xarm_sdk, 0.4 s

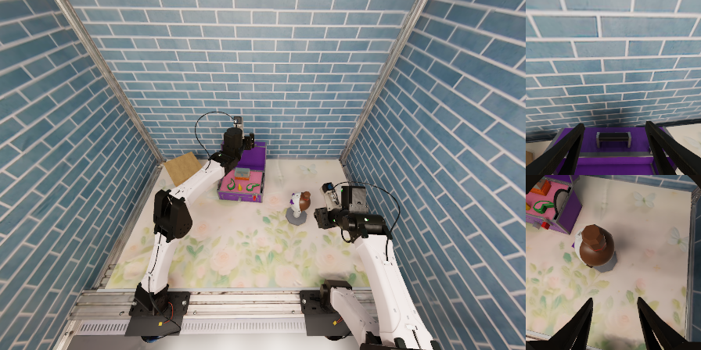R 259 -296 196, 56 12 -82, 21 -98 0, 59. L 623 25 288, 98 -10 -18, -9 -100 3, 79. Camera -54 -58 801, 64 -1 -77, -1 -100 1
right.set_servo_cartesian([258.9, -296.1, 195.5, -179.9, -35.0, 12.3])
right.set_gripper_position(555)
left.set_servo_cartesian([623.3, 25.2, 288.1, 170.8, -79.2, 3.7])
left.set_gripper_position(736)

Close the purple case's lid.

right.set_servo_cartesian([258.9, -296.1, 195.5, -179.9, -35.0, 12.4])
right.set_gripper_position(557)
left.set_servo_cartesian([633.5, 25.6, 269.1, 176.3, -77.9, -2.0])
left.set_gripper_position(747)
